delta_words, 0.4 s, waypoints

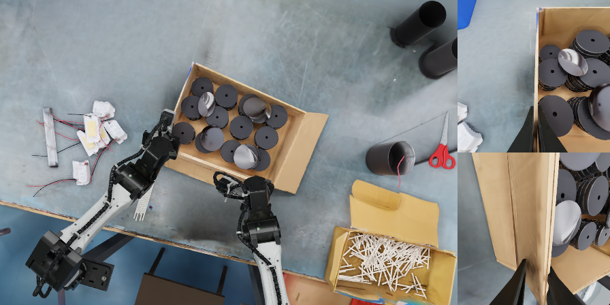R 80 1161 -42, 1 89 47, 32 -44 84, 25. L -168 1149 120, 22 68 70, 95 3 -32, 5. Camera 1255, 0 100 4, 100 0 0

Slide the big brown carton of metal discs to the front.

R right 26 up 26 near 39 tipaway 1 ccw 1 tipright 4 close 25 L right 18 up 37 near 29 tipaway 4 ccw 1 tipright 5 close 5
